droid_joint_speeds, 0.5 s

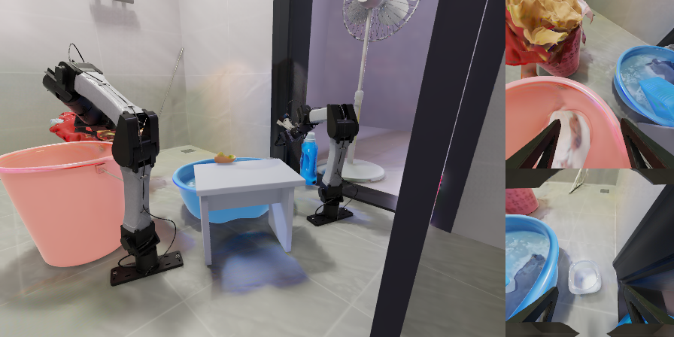R joints -13 81 70 -31 -31 -27, 403 -357 238, 73 36 -58, 46 -89 2, 92. L joints 38 79 112 -93 41 48, 262 416 378, 69 -30 -66, -38 -92 3, 81. Camera -700 341 533, 85 -41 -32, -43 -90 0

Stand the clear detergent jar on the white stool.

[0.01, 0.15, -0.31, 0.50, -0.12, -0.03, 0.00, -0.48, -0.16, -0.18, 0.05, 0.04, -0.01, 0.12]
